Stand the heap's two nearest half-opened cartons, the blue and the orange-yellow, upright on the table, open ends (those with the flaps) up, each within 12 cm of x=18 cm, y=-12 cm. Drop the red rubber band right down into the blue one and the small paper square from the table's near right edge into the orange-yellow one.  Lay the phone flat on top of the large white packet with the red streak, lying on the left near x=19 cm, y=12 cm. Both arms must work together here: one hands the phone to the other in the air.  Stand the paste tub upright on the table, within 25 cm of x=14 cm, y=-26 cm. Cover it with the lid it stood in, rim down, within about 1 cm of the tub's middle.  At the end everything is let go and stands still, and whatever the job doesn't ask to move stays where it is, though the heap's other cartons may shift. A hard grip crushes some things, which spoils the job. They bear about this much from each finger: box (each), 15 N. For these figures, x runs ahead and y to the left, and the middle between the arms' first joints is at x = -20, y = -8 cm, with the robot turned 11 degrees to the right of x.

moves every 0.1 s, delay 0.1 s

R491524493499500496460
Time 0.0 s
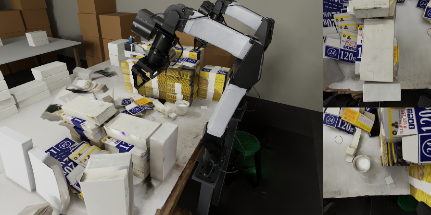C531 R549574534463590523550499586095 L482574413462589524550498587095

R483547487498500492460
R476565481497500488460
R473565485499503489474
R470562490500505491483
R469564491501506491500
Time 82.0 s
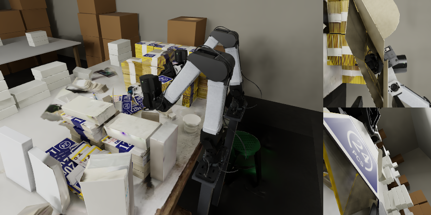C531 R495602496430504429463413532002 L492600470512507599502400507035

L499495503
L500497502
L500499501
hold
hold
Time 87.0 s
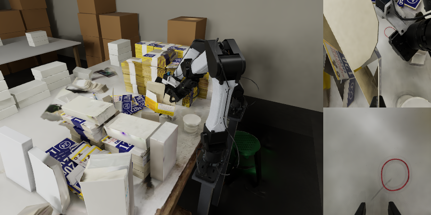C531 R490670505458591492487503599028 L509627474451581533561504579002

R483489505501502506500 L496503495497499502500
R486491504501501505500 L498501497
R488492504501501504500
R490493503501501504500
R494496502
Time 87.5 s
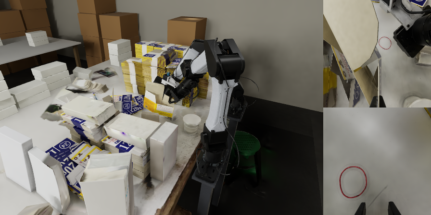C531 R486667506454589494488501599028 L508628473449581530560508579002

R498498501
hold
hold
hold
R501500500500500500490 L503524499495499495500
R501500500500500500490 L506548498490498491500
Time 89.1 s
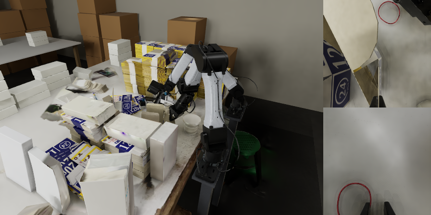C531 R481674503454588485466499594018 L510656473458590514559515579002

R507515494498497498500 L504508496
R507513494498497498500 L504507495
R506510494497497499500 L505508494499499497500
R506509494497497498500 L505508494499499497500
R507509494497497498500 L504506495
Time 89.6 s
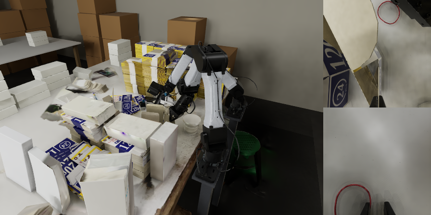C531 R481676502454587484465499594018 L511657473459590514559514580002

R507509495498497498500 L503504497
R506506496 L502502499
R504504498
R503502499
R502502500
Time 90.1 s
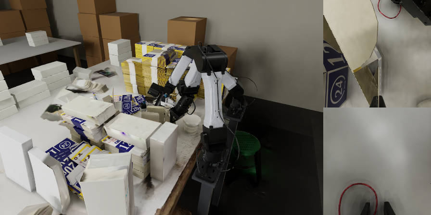C531 R482678501455588481463501593018 L511658472461591514558513580002

R502501500
R502501501
R502501501
R502501500
R502501500
R502501500
R502501501
R502501500
R502501500
R502502500
R502503501
R502503501
R502503500
R502503500
R502503500
R502503501
R502503500
R501502500
R502503500
R501502501
R502502501
R502502501
R501502500
R502502500
R501502501500501499495 L500500500500500500518
R501502501500501499495 L500500500499500500518
R501502501500501499495 L500500500500500500510
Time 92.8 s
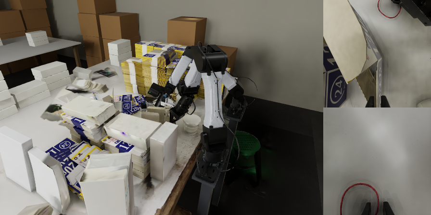C531 R482678501455587480462502593014 L512658472461591514558513580019

R501502501501501499495
R500502501501501499495
R500502502501501499495
R500502503502501499495
R500502503502501499495
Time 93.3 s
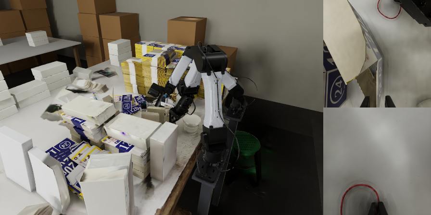C531 R482678500455587479462503592003 L512658472461591514558513580019

R500502503
R500502503
R500502503
R500498503502501499509 L503492499
R499495503 L506484497
R499492503 L509476496
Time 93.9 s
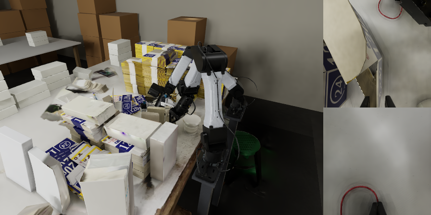C531 R482678500455587479462503592003 L512658471461591512558514580019

R498489502 L510468497
R497483502 L510453499
R496478502 L509441499
R496467502 L506430501
R496458502 L504426499
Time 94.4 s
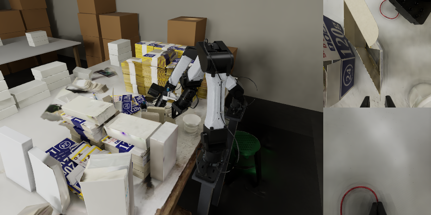C531 R483678501458589481463502593002 L515642471461591514559512580019

R492448501 L505428494
R486440500500500506500 L506432489496499501500
R481445500499500509500 L506454488496499500500
R479453500499500510500 L504473488496499500500
R479463500499499509500 L503490487496499500500
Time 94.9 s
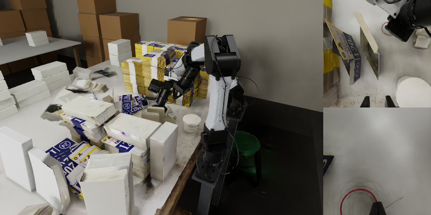C531 R487670501463591482464503593002 L515621472461591515558512580019

R480467500499499509500 L502493492
R478466500499499510500 L501491497
R476466500500499511500 L501491500
R478467500500499510500 L501491501
R482474499499499508500 L500491503
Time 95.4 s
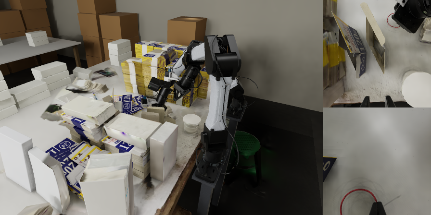C531 R484666501460590483464502593002 L516621470461591511558515580019

R490486498499499505500 L500493502
R498499497 L500495502
R502505498 L500499501
R502505498
R502505499
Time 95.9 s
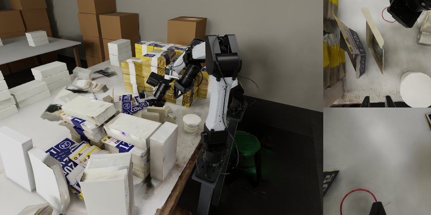C531 R481661501456588482463501593002 L516619470460591513558514580019

R502505499
R503505499
R503505499
R504505499
R503505499
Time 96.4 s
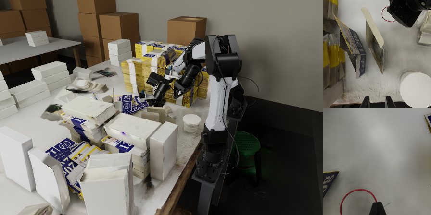C531 R481661501455588482463500593002 L516619470460591513558514580019

R503504499
R502503499
R502503500
R501503500
R501502500
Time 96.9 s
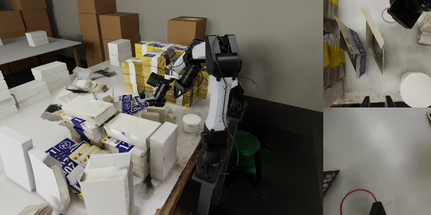C531 R481662501456588482463501593002 L516619470460591513558514581019

R501502500
R500502500
R501502500
R500502500
R501502500
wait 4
R502493501492509495500 L493487481503502502500
R504485503484518490500 L486474464506504503500
R506477503477525485500 L482462448509506505500
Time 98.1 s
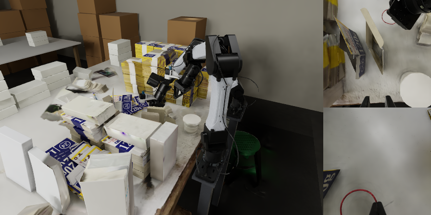C531 R482662500459589480468507594002 L515618467459590515559513580019

R505470504474529484500 L478455444511506505500
R509469504472531481500 L481459446509508505500
R514471502472532479500 L483466446506510504500
R515470497472531478500 L485471446505511503500
R516470494472531477500 L487472446505512503500
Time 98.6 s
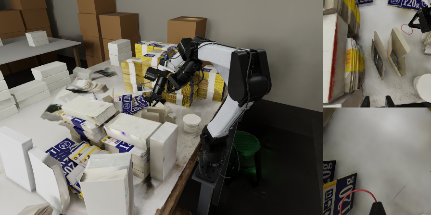C531 R483652502466588467507538592002 L504597444451581532558504581019

R518469492473532476500 L489471449505514503500
R519468491474532475500 L492471452505516502500
R521468489474532473500 L499481474503516501500
R520465488475532473500 L507487496503517501500
R520464485476532473500 L513495513502517500500
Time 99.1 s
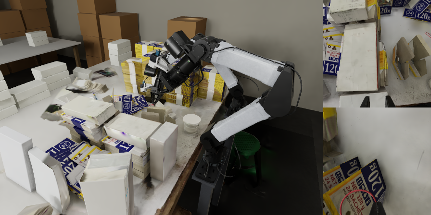C531 R488644498476584452552553567002 L497586423448577538561502579019

R521463483477531472500 L509497511502511499500
R522461481478531472500 L505496508502507500500
R522456480479531472500 L503496507503505500500
R522453477480531472500 L502496505503504500500
R523450475481530472500 L501496504502502500500
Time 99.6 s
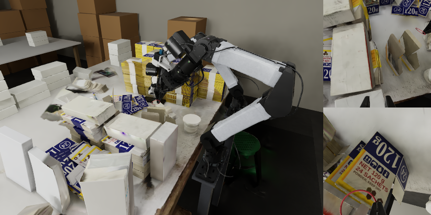C531 R495638492484578439587540528002 L500587426453577543568500573019

R525452473481530471500 L500496502
R528456469481529469500 L499498501
R526469465483526470500 L499500499
R522480463484523473500
R513495466489516481500
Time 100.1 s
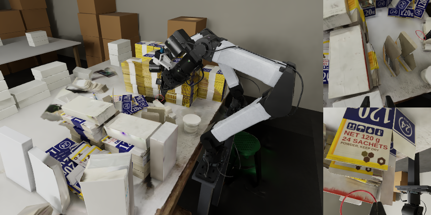C531 R502628481488569429599509492002 L500586426453576545569500572019

R503505472493510490500
R496501484497506497500
R495495493498504501500
R496491499499503501500
R500491501
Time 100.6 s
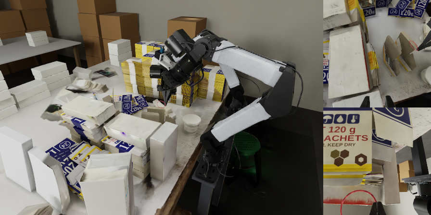C531 R502632474488567427599499484002 L500586426453576545569500572019

R502491500
R502491500
R503491500
R503492500
R503492501
